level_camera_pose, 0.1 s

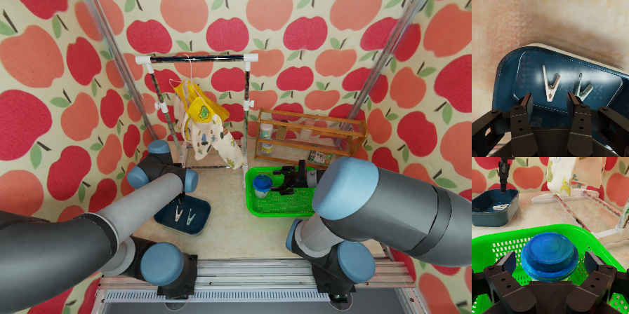R 163 757 494, -88 41 23, 25 0 97, 85. L -295 795 415, 1 96 -26, 100 0 1, 44. Camera 893, -1 76 65, 100 2 0
R541689374412541523525500597085 L426699354501596474600500501044

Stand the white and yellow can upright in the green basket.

R535674375407513535535499594085 L416676356501597474600500501044
